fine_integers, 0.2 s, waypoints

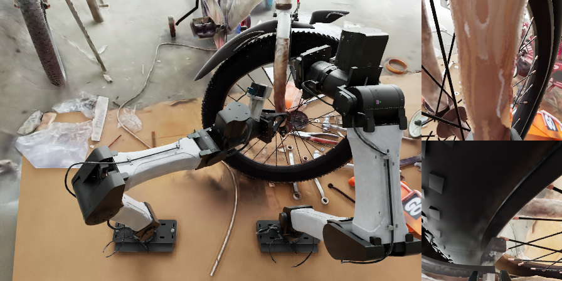R 297 -170 448, 87 27 -41, -35 -26 -90, 18. L 248 -162 311, 53 -84 -11, -75 -52 42, 26. Camera -176 40 843, 54 -2 -84, 0 -100 2
29728,-16978,44845,-17905,11262,-8852,1766,24757,-16241,31117,17720,-5320,12419,2560

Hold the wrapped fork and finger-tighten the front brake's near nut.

29126,-17200,44966,-18217,11063,-9106,1683,25207,-16083,31900,17491,-5213,12824,1831
